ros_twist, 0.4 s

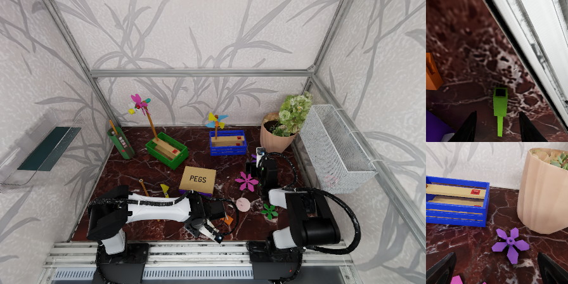R 383 -284 124, 93 2 -37, 6 -99 10, 92. L 101 1 49, 12 2 -99, -80 59 -8, 45. Camera -134 -61 878, 65 0 -76, -1 -100 0

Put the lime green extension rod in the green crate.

right_twist: {linear: {x: 0.000, y: 0.000, z: 0.000}, angular: {x: 0.00, y: 0.00, z: 0.00}}
right_gripper: {position: 0.092}
left_twist: {linear: {x: 0.004, y: 0.009, z: -0.039}, angular: {x: 0.12, y: 0.04, z: 0.01}}
left_gripper: {position: 0.045}
